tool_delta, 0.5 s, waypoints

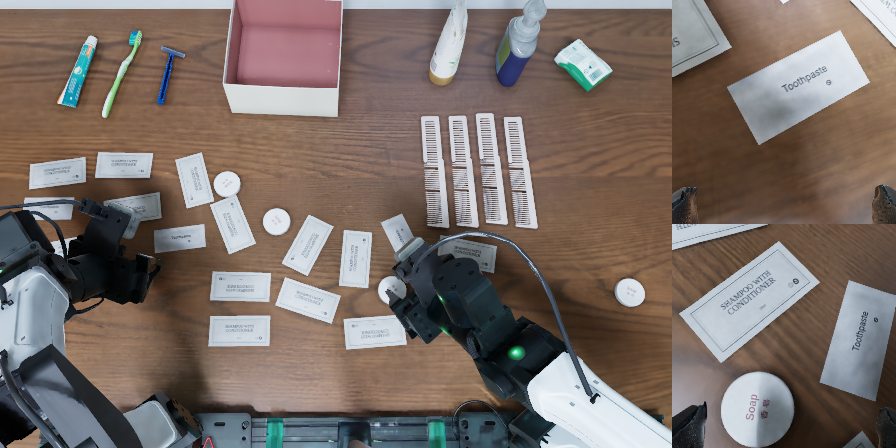R 116 818 192, -41 73 55, 75 -7 65, 68. L -293 831 227, 31 84 45, 92 -15 -35, 69. Camera 891, 1 95 32, 100 -1 0

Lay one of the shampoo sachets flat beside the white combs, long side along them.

R586403548532471464499 L549452515480470568499
